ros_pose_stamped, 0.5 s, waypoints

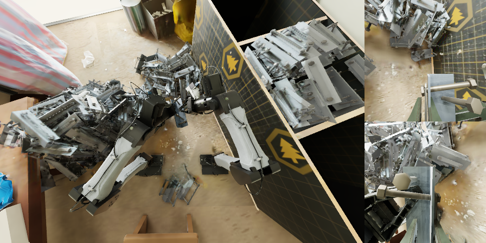R 266 -5 292, 4 78 -62, 13 -62 -77, 21. L 290 40 282, 62 -43 -66, 19 -74 65, 10. Camera 82 -1 774, 25 -1 -97, -1 -100 1
right_pose: {position: {x: 0.2663, y: -0.0051, z: 0.2920}, orientation: {x: -0.899, y: -0.048, z: -0.044, w: 0.433}}
right_gripper: {position: 0.0214}
left_pose: {position: {x: 0.2896, y: 0.0401, z: 0.2816}, orientation: {x: 0.889, y: 0.201, z: 0.280, w: 0.303}}
left_gripper: {position: 0.0097}

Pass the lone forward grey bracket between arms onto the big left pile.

right_pose: {position: {x: 0.2659, y: -0.0579, z: 0.3344}, orientation: {x: -0.901, y: -0.052, z: -0.057, w: 0.427}}
right_gripper: {position: 0.0220}
left_pose: {position: {x: 0.2868, y: 0.0587, z: 0.3048}, orientation: {x: 0.888, y: 0.196, z: 0.303, w: 0.284}}
left_gripper: {position: 0.0000}
